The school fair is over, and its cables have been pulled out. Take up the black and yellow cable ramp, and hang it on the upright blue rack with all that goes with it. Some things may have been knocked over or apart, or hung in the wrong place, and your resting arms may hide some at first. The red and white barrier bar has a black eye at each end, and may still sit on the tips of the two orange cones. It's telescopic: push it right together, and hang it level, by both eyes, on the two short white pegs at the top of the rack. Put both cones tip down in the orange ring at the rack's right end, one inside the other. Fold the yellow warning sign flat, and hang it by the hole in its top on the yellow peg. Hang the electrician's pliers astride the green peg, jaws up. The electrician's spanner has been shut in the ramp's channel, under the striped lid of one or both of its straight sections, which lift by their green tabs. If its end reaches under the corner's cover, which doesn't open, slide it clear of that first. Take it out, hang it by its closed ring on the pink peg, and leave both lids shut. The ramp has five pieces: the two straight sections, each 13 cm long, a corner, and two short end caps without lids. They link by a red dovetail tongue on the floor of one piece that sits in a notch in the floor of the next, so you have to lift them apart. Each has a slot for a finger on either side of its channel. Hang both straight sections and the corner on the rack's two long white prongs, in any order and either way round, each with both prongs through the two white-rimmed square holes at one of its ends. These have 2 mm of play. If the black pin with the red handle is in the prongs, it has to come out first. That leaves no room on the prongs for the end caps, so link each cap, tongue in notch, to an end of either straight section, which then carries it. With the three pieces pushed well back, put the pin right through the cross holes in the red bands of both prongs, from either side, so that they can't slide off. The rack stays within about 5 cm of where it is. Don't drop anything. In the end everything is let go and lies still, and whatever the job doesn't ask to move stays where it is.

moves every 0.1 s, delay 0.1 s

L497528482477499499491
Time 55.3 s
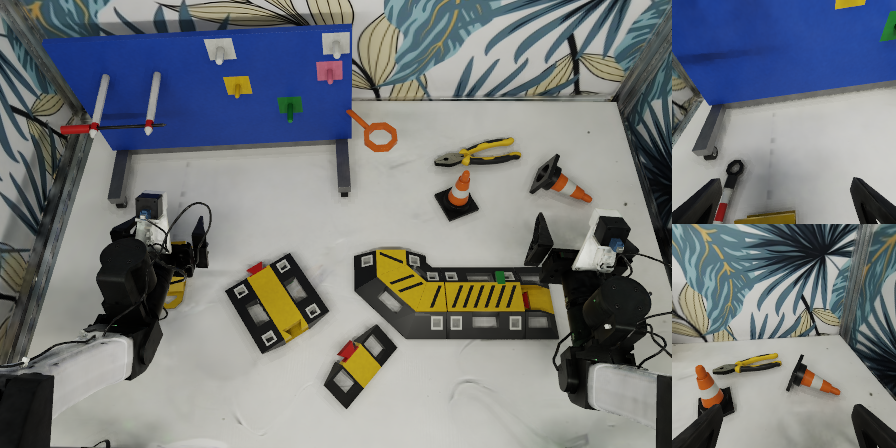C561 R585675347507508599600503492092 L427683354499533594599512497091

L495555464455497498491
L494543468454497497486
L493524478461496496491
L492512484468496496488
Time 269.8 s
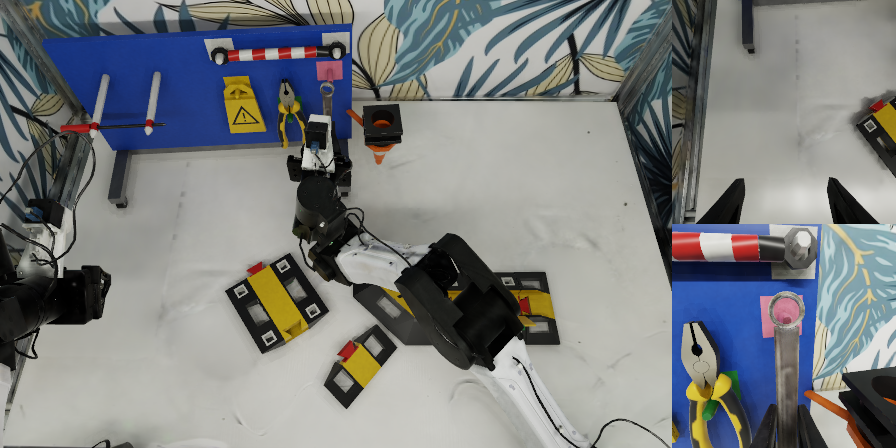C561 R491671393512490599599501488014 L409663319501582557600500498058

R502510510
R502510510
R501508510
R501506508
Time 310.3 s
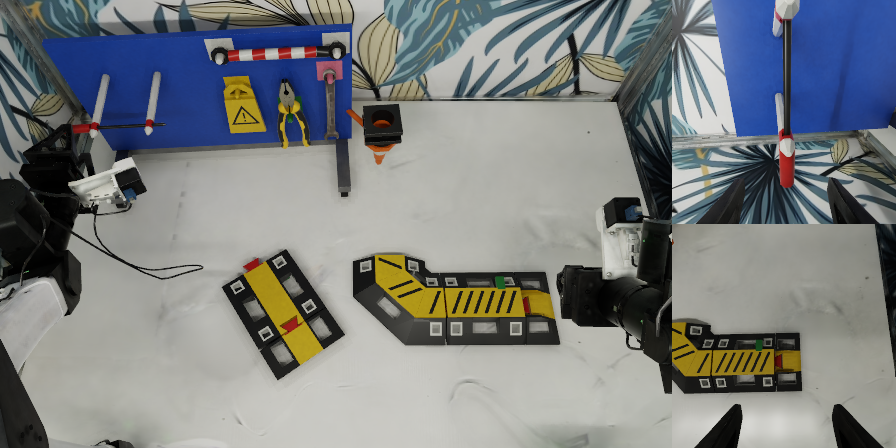C561 R578662316500581558600501498064 L398654371496509600499600491058

hold
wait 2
L499501504
L498501508500499500500
L497502511500499500494
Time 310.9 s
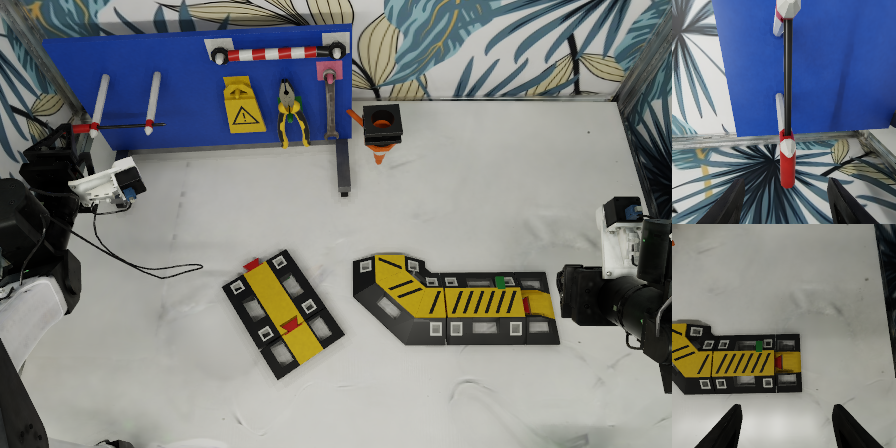C561 R577662317500581558600501498064 L397654372496509600499600491058

L497502511500499500494
L497501511501499500493
L498499510
L498499508
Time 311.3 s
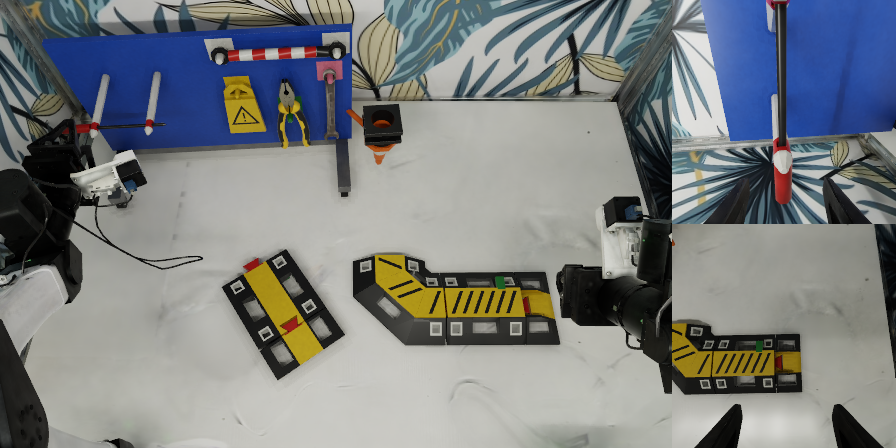C561 R577662317500581558600501498064 L397655376496510599499600490050

L498498508501499500495
L498498508501499500495
L499498509
L499500505
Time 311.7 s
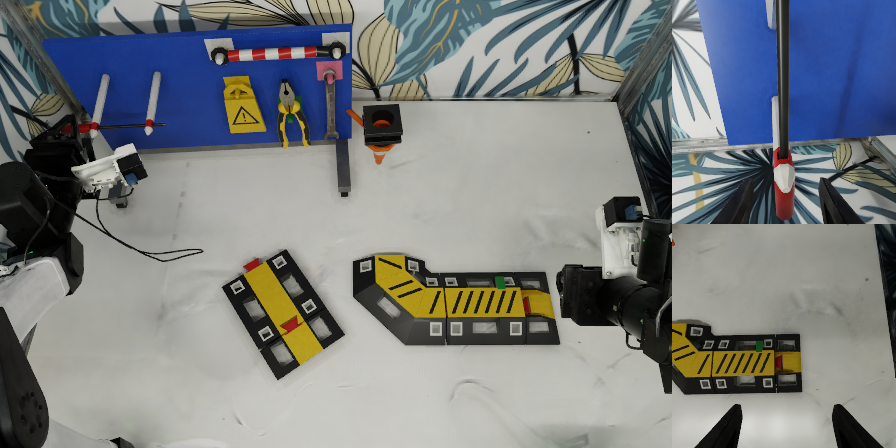C561 R577662317500581558600501498064 L396655379496509600499600491046

L499500502
hold
hold
L499500500500500500492
L499500500500500500492
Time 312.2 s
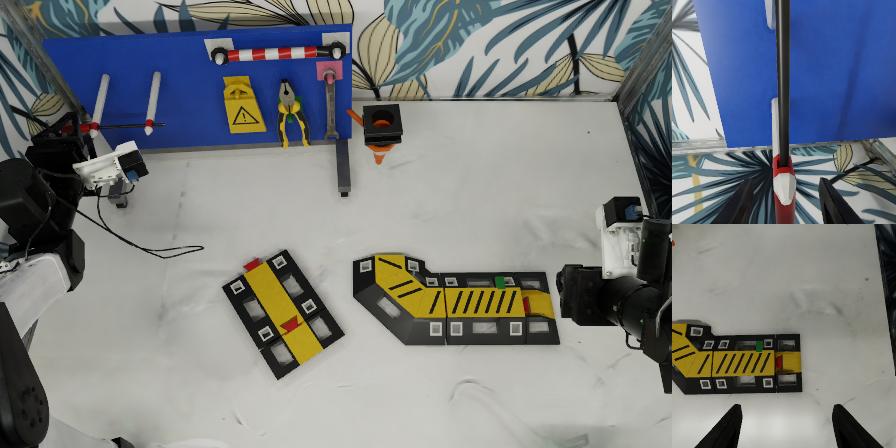C561 R577662317500581558600501498064 L397655379496509600499600491042

L499500500500500500484
L500500500500500500484
L500500500500500500484
L500500500500500500484
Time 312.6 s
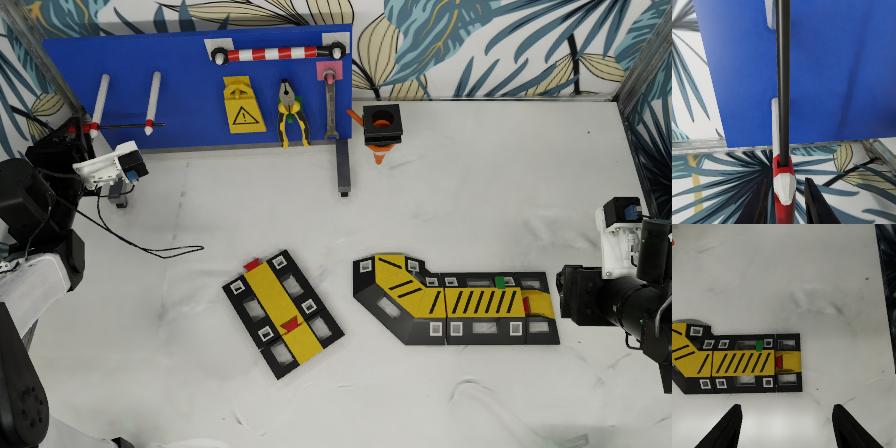C561 R577662316500581558600501498064 L397655379496509600499600491021

L500500500500500500487
L500500500500500500492
L500501500500500500493
L500501500500500500495
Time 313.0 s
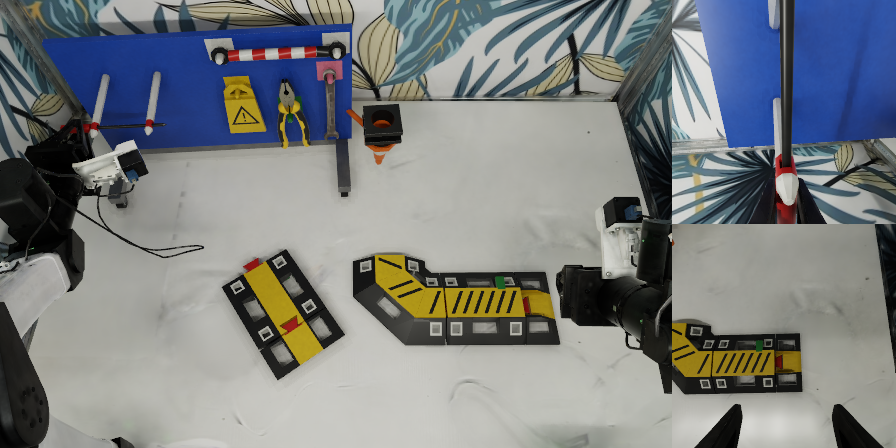C561 R577662316500581558600501498064 L396655379496509600499600491013

L500501500500500500495
hold
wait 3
L496501500500501500490
L492501499500502500490
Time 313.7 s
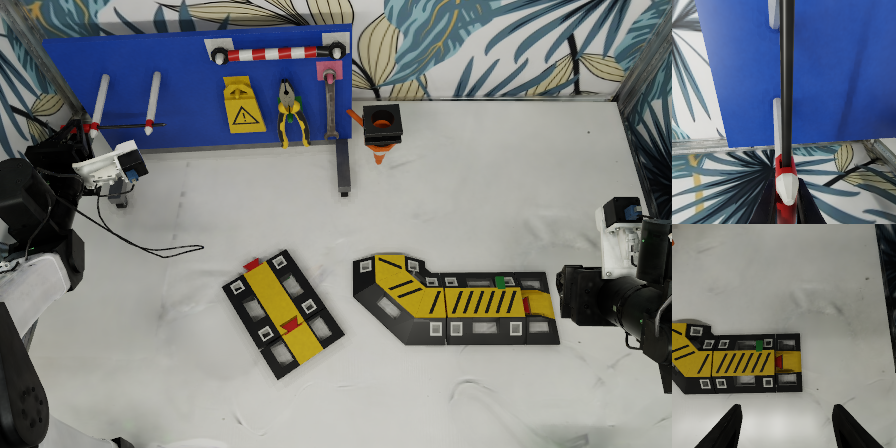C561 R577662316500581558600501498064 L396655379496509600499600491013

L487501499500503500490
L483502499499503500490
L475502498
L465502497
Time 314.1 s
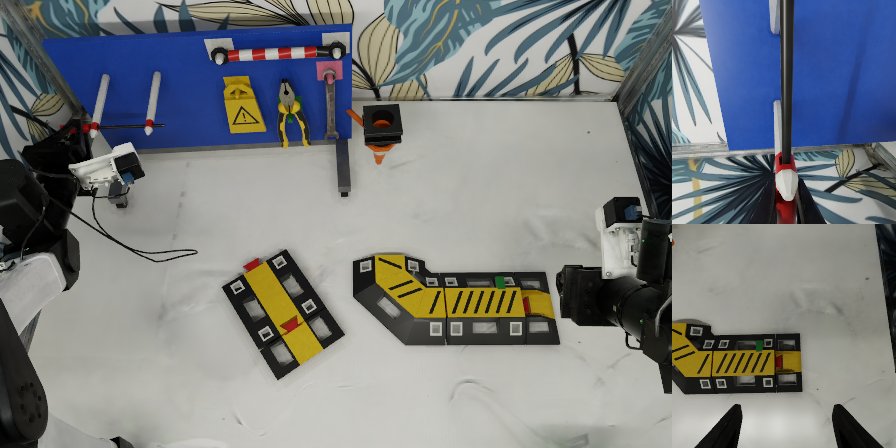C561 R577662316500581558600501498064 L396655379503508600499600492013

L455502497498497501490
L454502496498497501490
L462503497
L466503497
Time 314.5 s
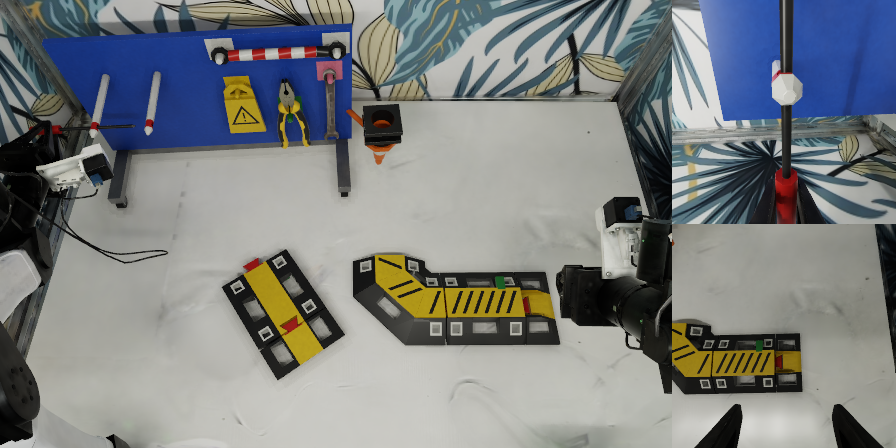C561 R577662316500581558600501498064 L382655379499508600499600492012

L468503497
L471504497
L478504497
L483503497498500499490
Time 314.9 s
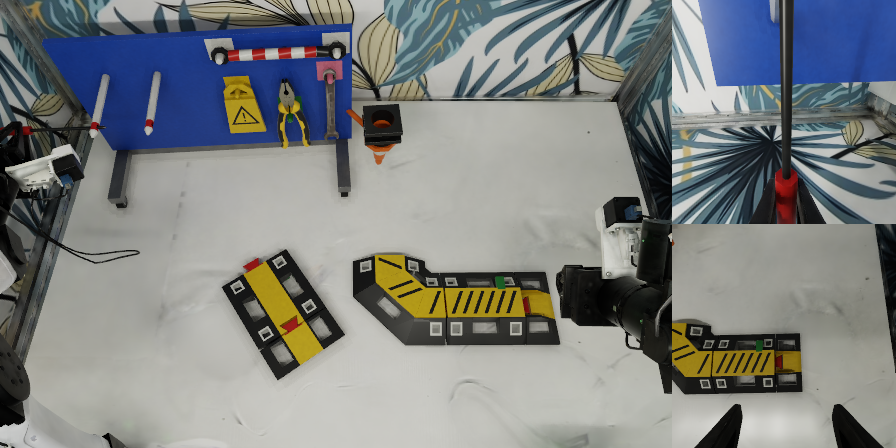C561 R577662316500581558600501498064 L372655379498507600499600493012

L485503497
L486503497498499499490
L486503498
L487502498498498499490
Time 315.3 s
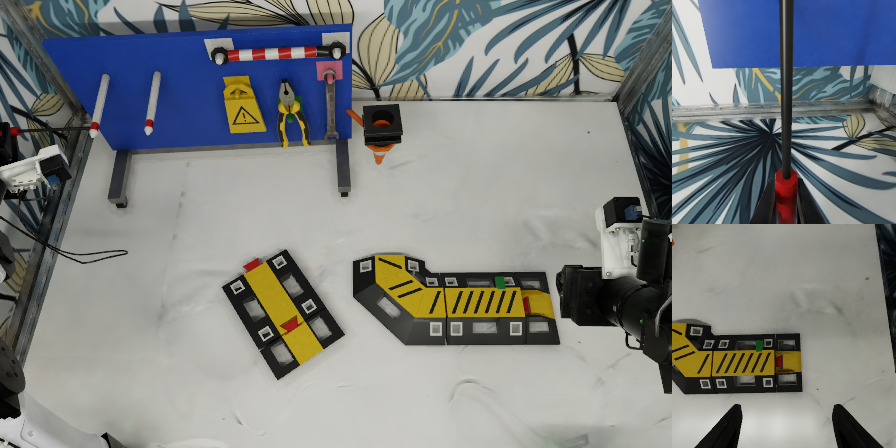C561 R577662316500581558600501498064 L368655378497507600499600493012

L489501498
L490501498
L490501498499499500490
L492502497
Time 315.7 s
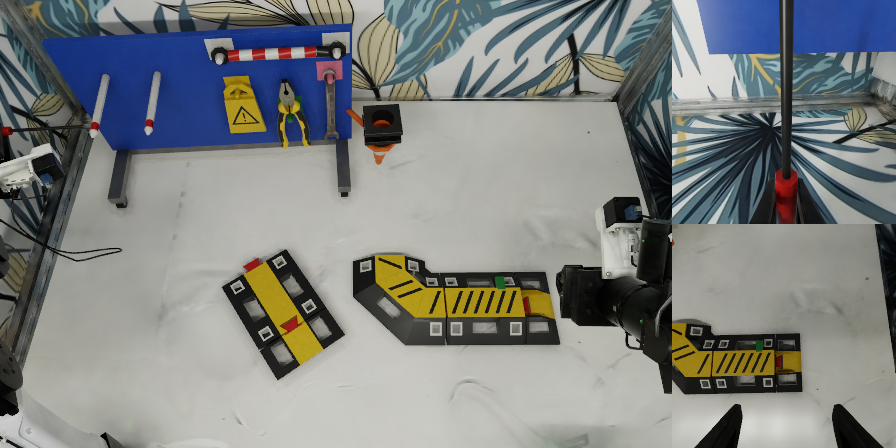C561 R577662316500581558600501498064 L365655378495507600499600493012

L496503498
L497501498
L497501498
L498500498
L498500498
L498500498
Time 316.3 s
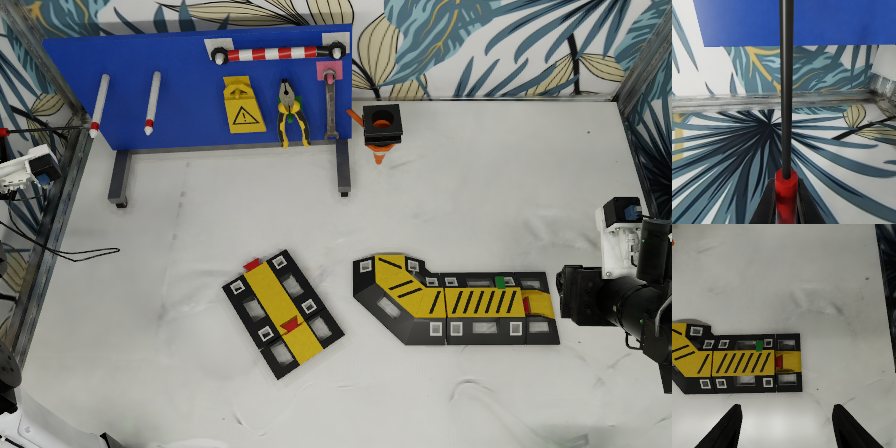C561 R577662316500581558600501498064 L364655378495508600499600492012

hold
hold
hold
hold
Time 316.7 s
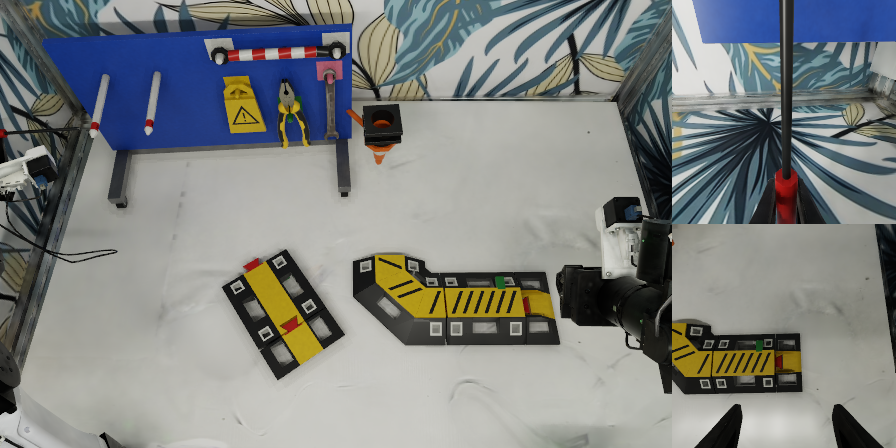C561 R577662316500581558600501498064 L363656378495509600499600491012

hold
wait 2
L503502485499501498490
L506505470498502495490
L510520454491498481490
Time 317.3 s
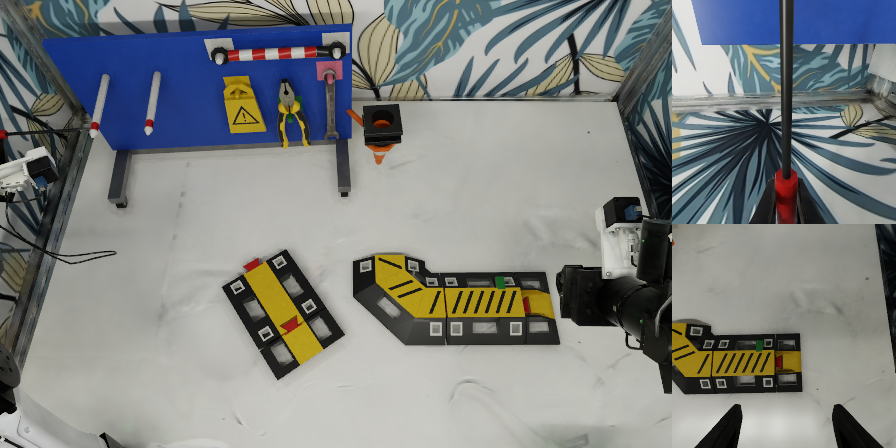C561 R577662316500581558600501498064 L363657375496510599501599490012

L515529446485493468490
L531525451482493459490
L544524457481493453490
L551523460480494451490
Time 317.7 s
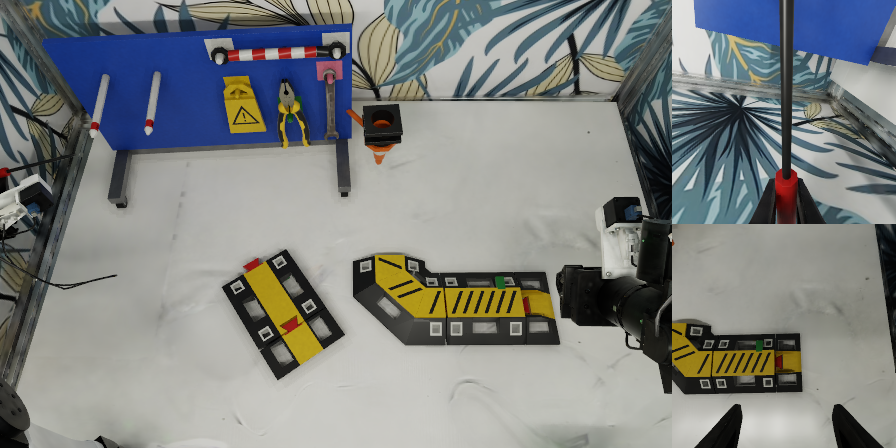C561 R577662316500581558600501498064 L369661360495525597530593478012

L554526461479493449490
L548529461478489449490
L541531460477484449490
L538533464476476452490
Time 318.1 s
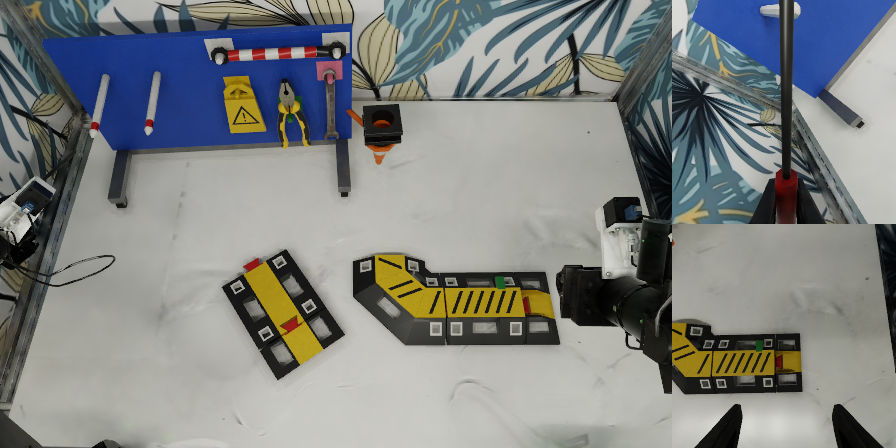C561 R577662316500581558600501498064 L382663350502541591568566468012

L537536468475470454490
L547539477473467458490
L552541482472465461490
L560542488470467464490
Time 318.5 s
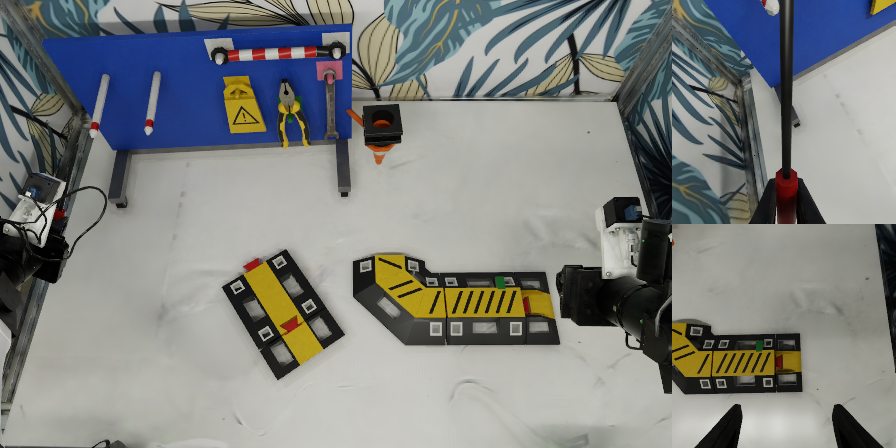C561 R577662316500581558600501498064 L397670345503561579593526476012

L562537491470467466490
L560531496470467468490
L560531499470467469490
L555535499468466473490
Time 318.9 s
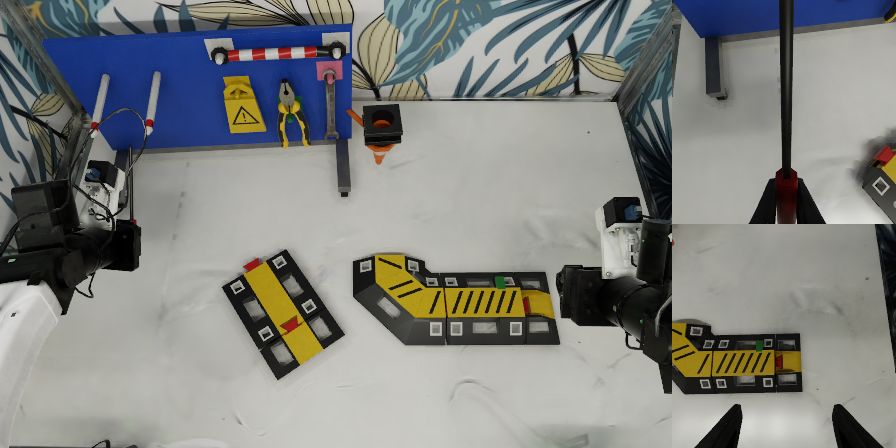C561 R577662316500581558600501498064 L421679346511580559599490494012

L552536498467465477490
L544535501468465486490
L538534502469466492490
L530533504470468499490
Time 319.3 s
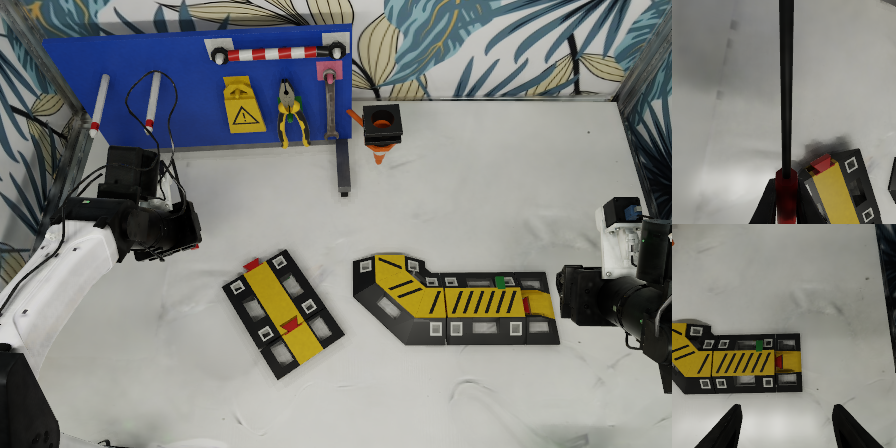C561 R577662316500581558600501498064 L440689349516593535593474527012

L523532503470470503490
L518529503471472506490
L515527501472474508490
L514524503475477508490
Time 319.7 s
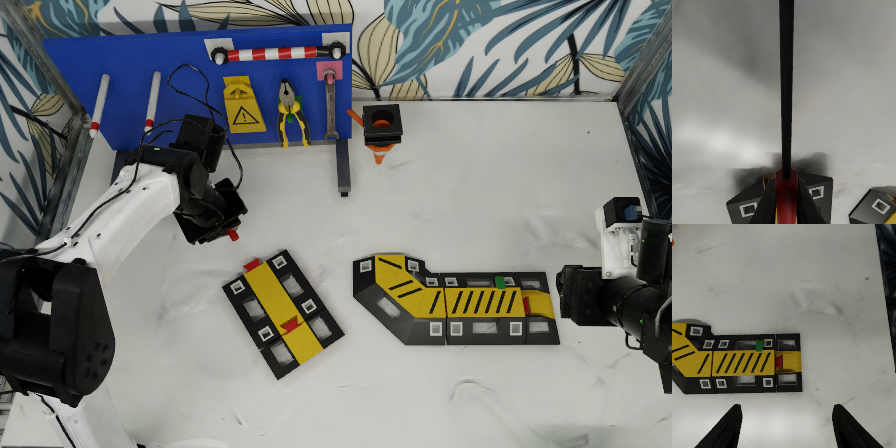C561 R577662316500581558600501498064 L450697357510599514583484554012

L513522505478480508490
L513521512486486506490
L512521518493491505490
L505527507494494505490
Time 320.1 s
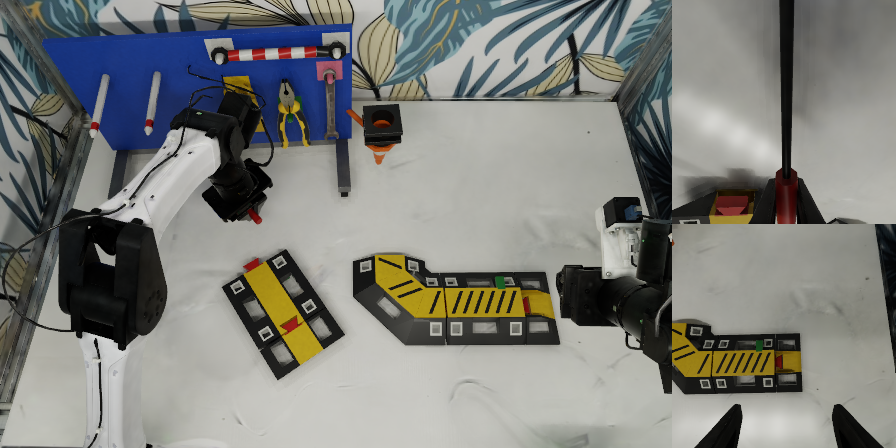C561 R577662316500581558600501498064 L457703367508600506574490567012

L499532496493497505490
L495532487492498506490
L495529487494499506490
L494527486493499506490
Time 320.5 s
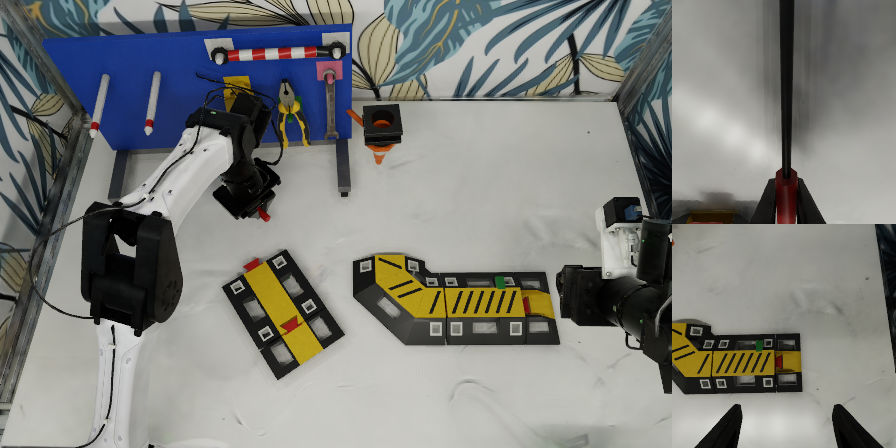C561 R577662316500581558600501498064 L458709369508600504572492569012

L494525484493500506490
L494521485494500506490
L494518486494500506490
L494514487495500505490
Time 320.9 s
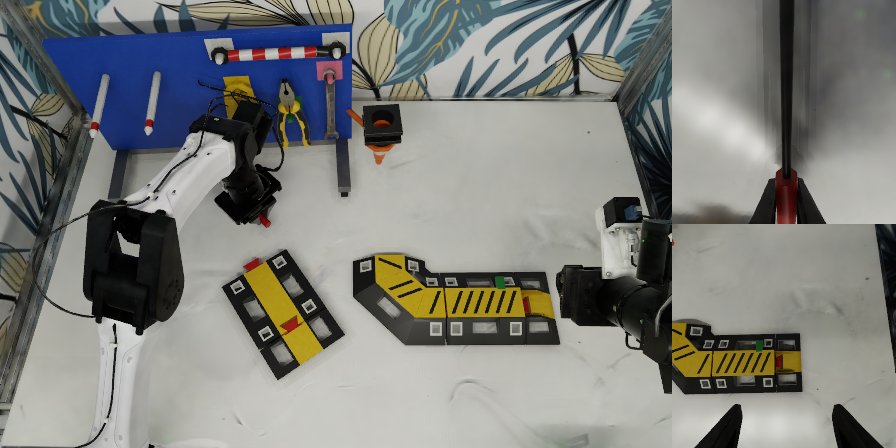C561 R577662316500581558600501498064 L458712368507600502572493569012

L495513488495500505490
L494513488495500505490
L494512487494500505490
L495511488495500505490
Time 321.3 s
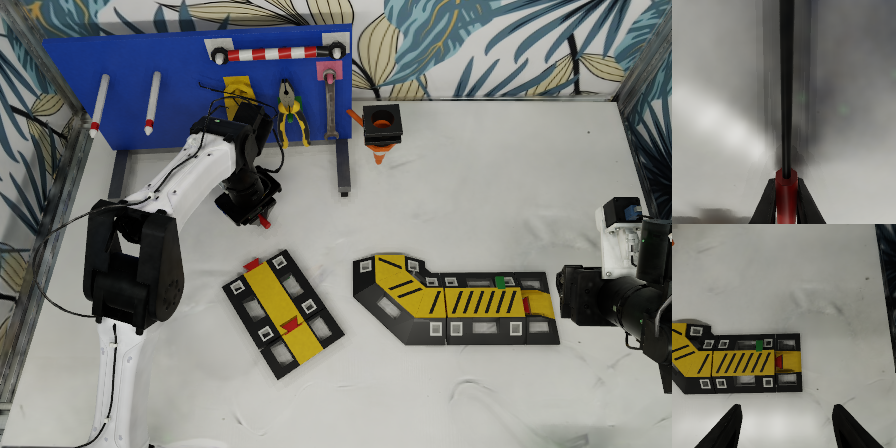C561 R577662316500581558600501498064 L457713368506600502572495569012

L496509490496500504490
L497505492497500503490
L498501496
L498500498
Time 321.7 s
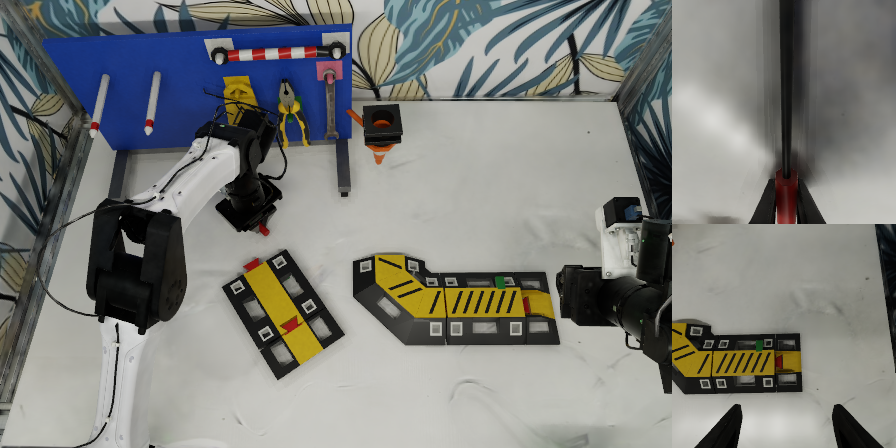C561 R577662316500581558600501498064 L457715365502600499573499569012

hold
hold
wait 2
L501500500500500499528
L501500500500500499528
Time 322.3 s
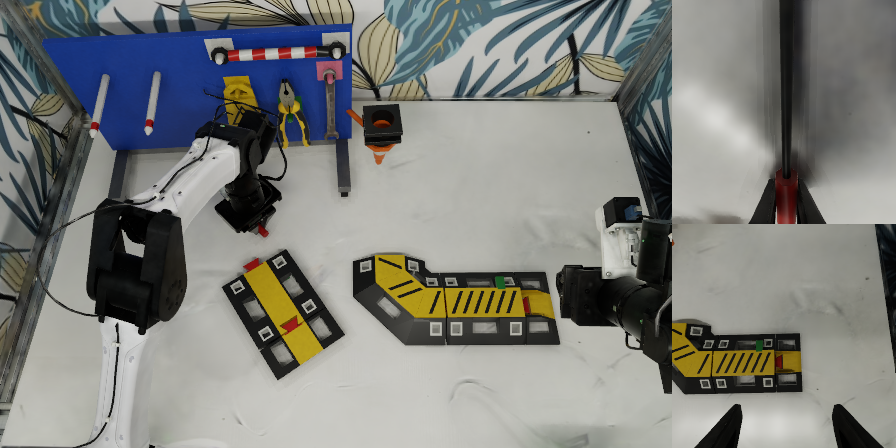C561 R577662316500581558600501498064 L456715365502600498573500569018

L501500500500500499522
hold
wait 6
L502482501501509500500
L502465502503518501500
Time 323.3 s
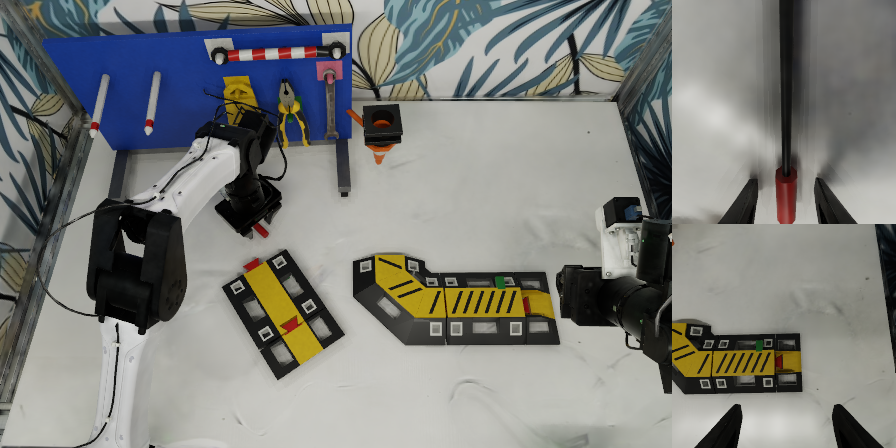C561 R577662316500581558600501498064 L457715365502600498573500568039

L504459489504532502505
L506458478506542502505
L507461462505549503508
L508462460507552503506
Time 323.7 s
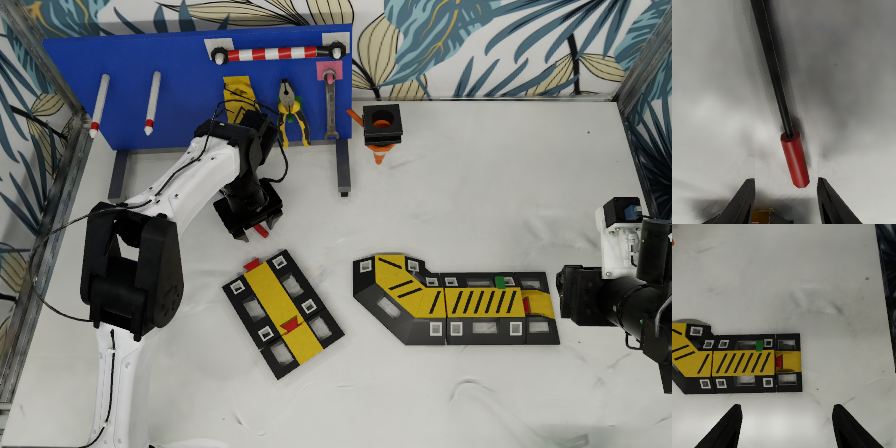C561 R577662316500581558600501498064 L458709356501600494591502541046

L508466464509553503507
L507470466509553503505
L507472467509553503508
L507473467509553502506
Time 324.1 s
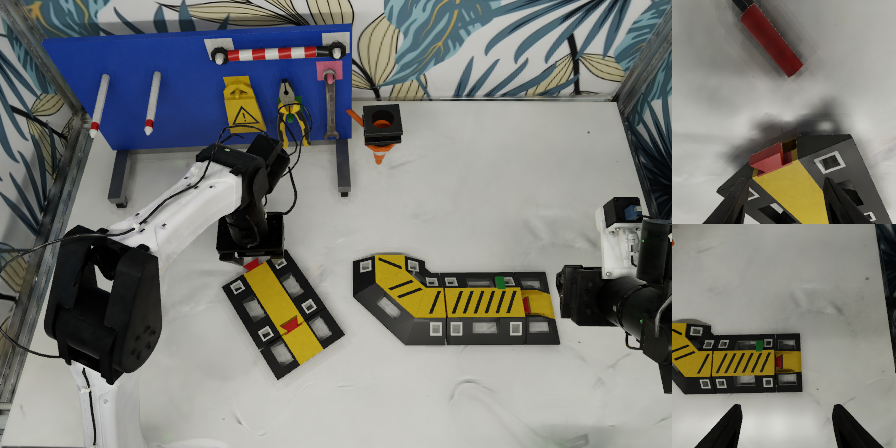C561 R577662316500581558600501498064 L461703339497600495600502491055

L506473466508553502507
L506473466508553501505
L507474467508552501508
L508475466508550500505
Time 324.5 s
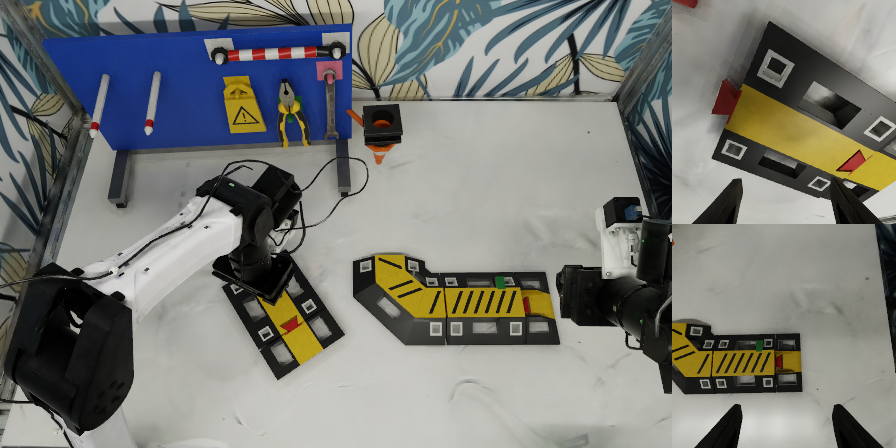C561 R577662316500581558600501498064 L463698324495600497582503443064

L514481478512540498506
L519488489515531495500
L511505495510518497500
L501518496505510500500
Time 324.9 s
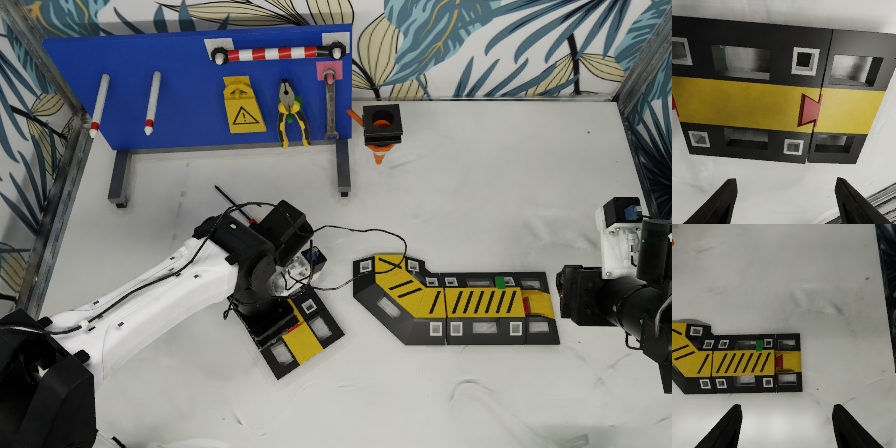C561 R577662316500581558600501498064 L467696313497600504557504418069

L498513501503505501500
L499504507504503500500
L503496511506502498500
L503495511505501498500
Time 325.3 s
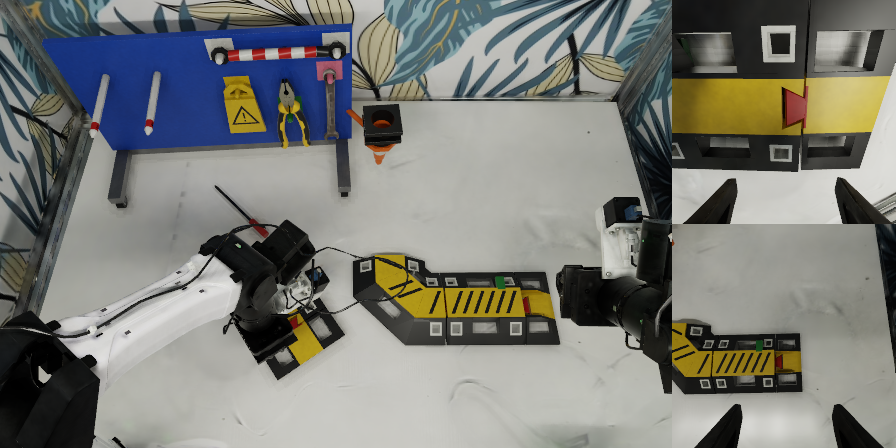C561 R577662316500581558600501498064 L466701311496600502554504416069

L502495509505501499500
L502495509505501499500
L502495508504501499500
L502496506503500499500
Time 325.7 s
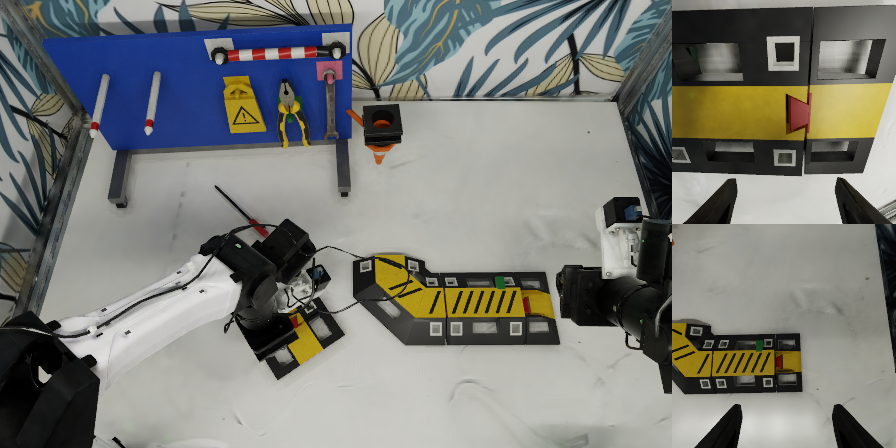C561 R577662316500581558600501498064 L466701312496600504554506416069

L501496504
L501496503
L501496503
L501496502
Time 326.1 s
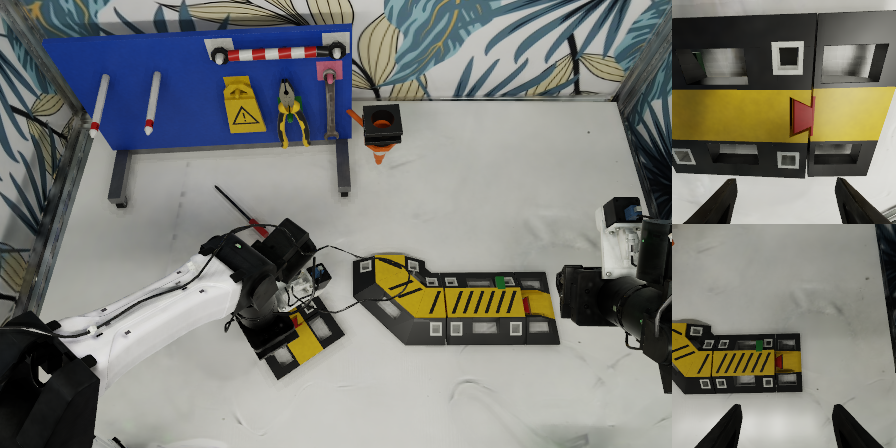C561 R577662316500581558600501498064 L466701313496600505554507416069

L501496502
L501496502
L501497501
hold
hold
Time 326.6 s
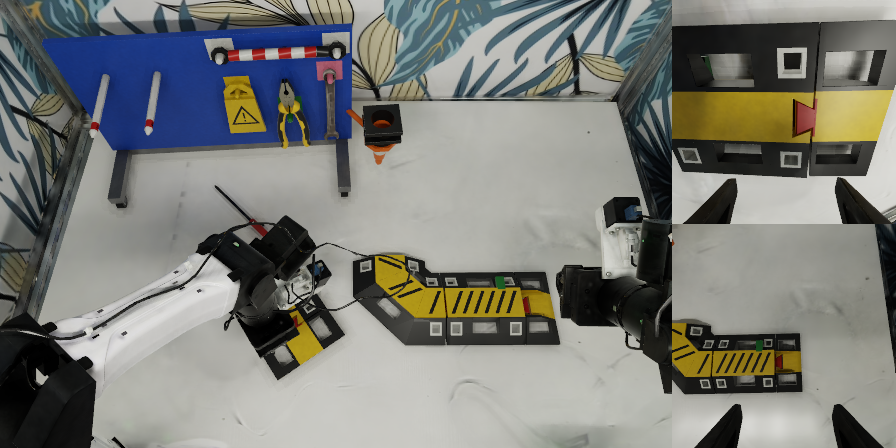C561 R577662316500581558600501498064 L466700314497600507554507416069

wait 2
L501506501500500499500
L502510503501500498500
L502513504
L500515501499499499500
L498516497
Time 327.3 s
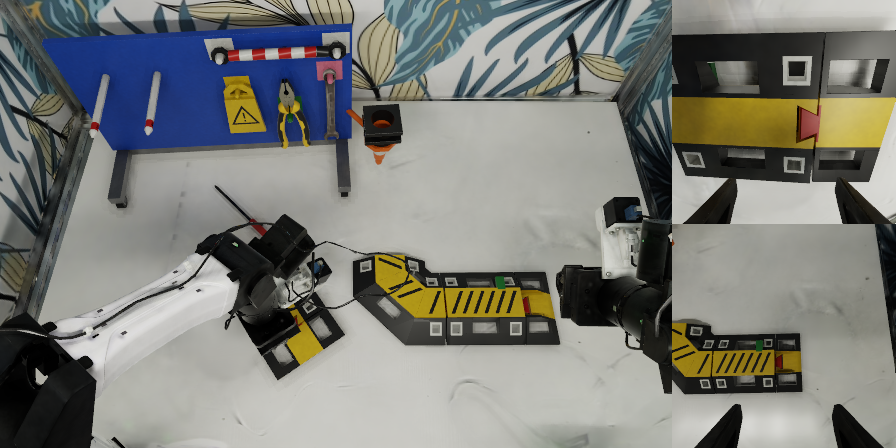C561 R577662316500581558600501498064 L467700315499600509555508417069

L496518494496500501500
L495520492495500502500
L494520492495500502500
L496518493495500502500
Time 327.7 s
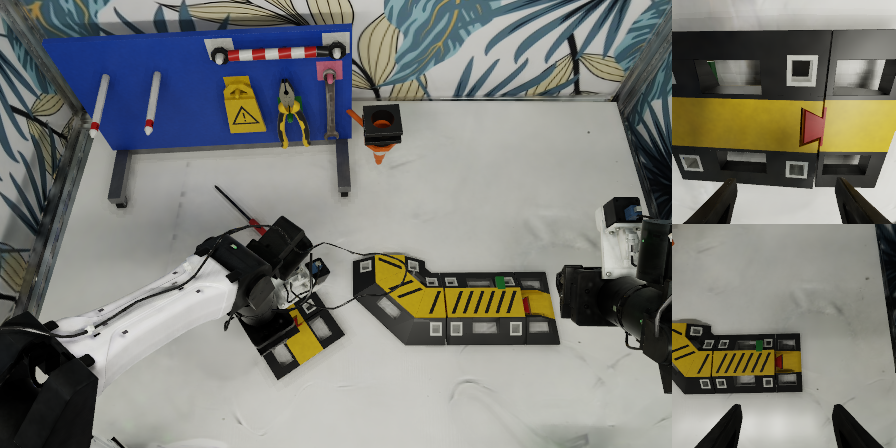C561 R577662316500581558600501498064 L466702315498600509555508417069

L496516493495500502500
L498514494496501502500
L498513494496501501500
L498513494496501501500
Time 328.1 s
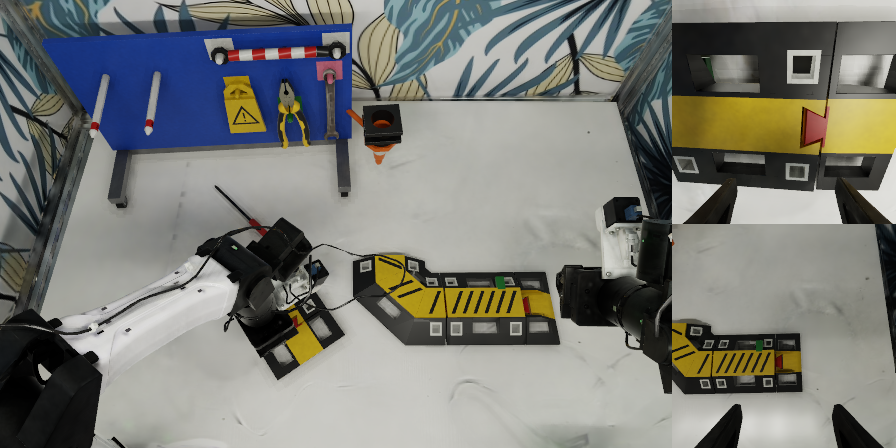C561 R577662316500581558600501498064 L466703315498600508555508417069

L498513494496500501500
L498511494496500501500
L499506496
L500502498
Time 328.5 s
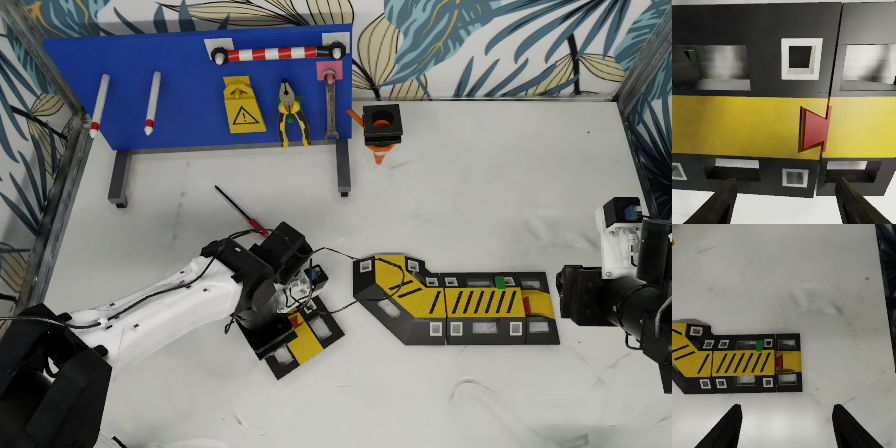C561 R577662316500581558600501498064 L465706314496600505555506417069

hold
hold
hold
hold
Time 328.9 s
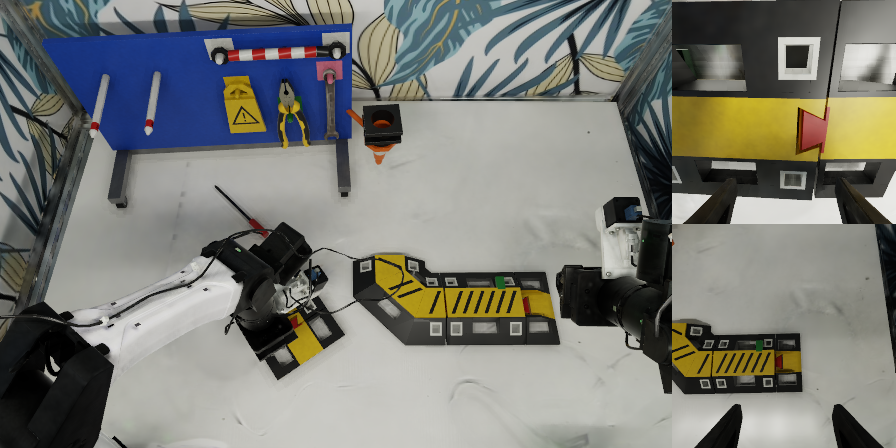C561 R577662316500581558600501498064 L465706314497600504555505417069

hold
L502502501501501500500
L504505502
L504508502502501499500
L504510502
L504510501
L504509501
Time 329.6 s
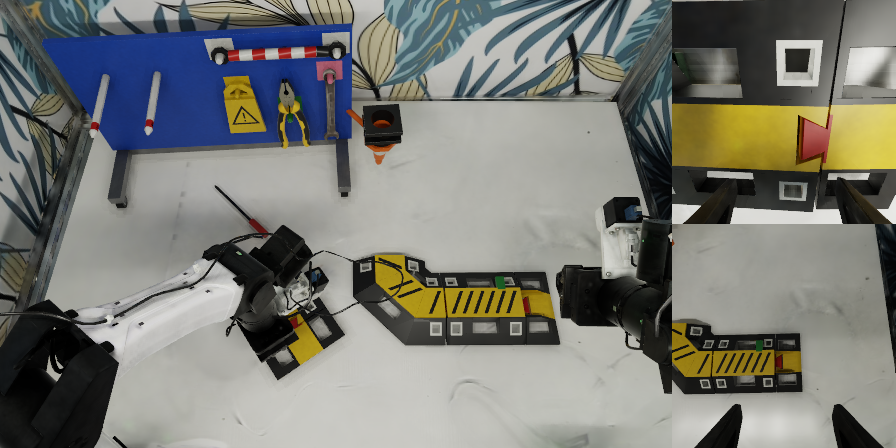C561 R577662316500581558600501498064 L465709314498600505555505417069

L503509500500501500500
L502508498
L501507498499501501500
L501505497
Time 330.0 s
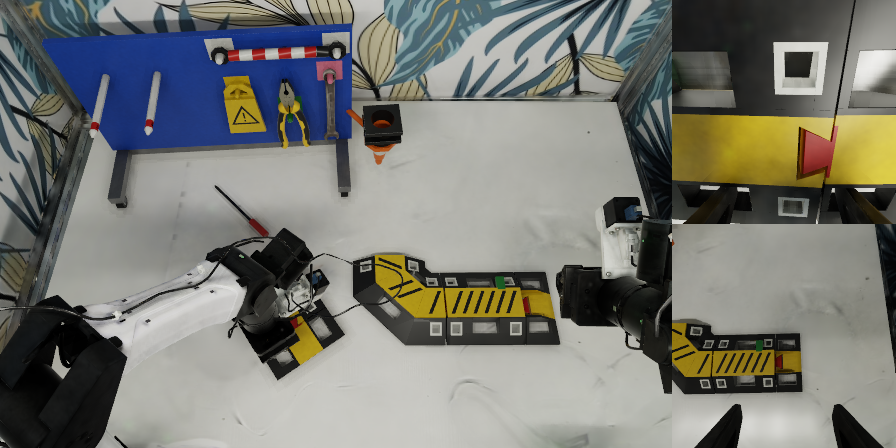C561 R577662316500581558600501498064 L466710314498600506555506417069

L501505497
L501505497
L501505497
L500505497
L500505497
L500504498
L500504498
L500504498
L500504497
L500504498
L500504498
L500504498
L500504498
L500504498
L500503498
L500502497
L500502498499500501467
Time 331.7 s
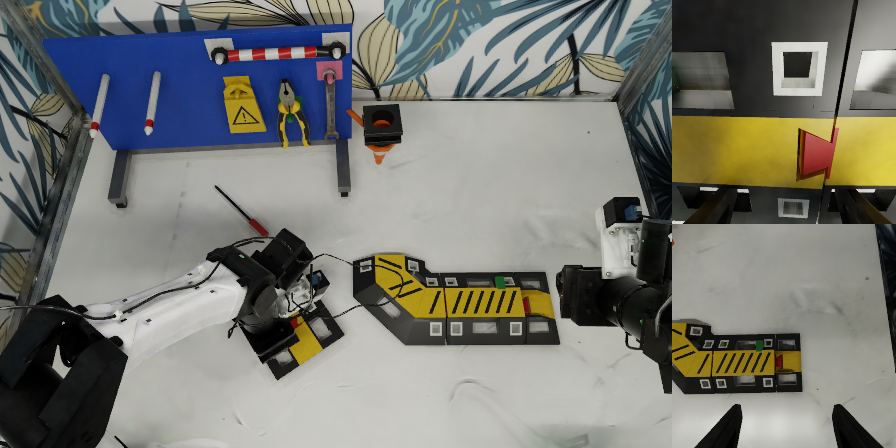C561 R577662316500581558600501498064 L466711314498600505554506416069

L500502498499500501467
L501502497499500501480
L500502497499500500488
L500502498499500500488
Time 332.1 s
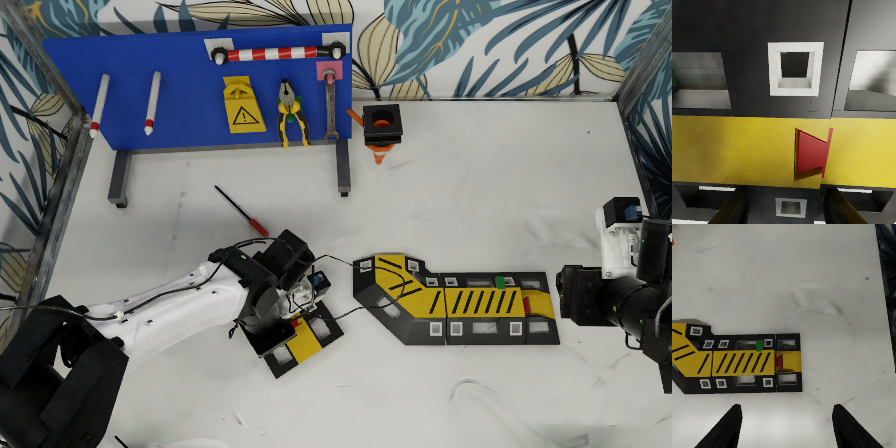C561 R577662316500581558600501498064 L466711314497600506554506416048

L499502498498500500488
L499502498
L500502497
L500502497
L500502497
L500502497
L500502497
L500502497
L500502497
L500502497
L500502497
L501502498
L501502498
L501502498
L501502497497500499490
L501502495495500497490
L502501495494500497490
L502501495493500496490
L501501496493500496490
L501501498494499495490
L501501498494499496490
L501501498495499497490
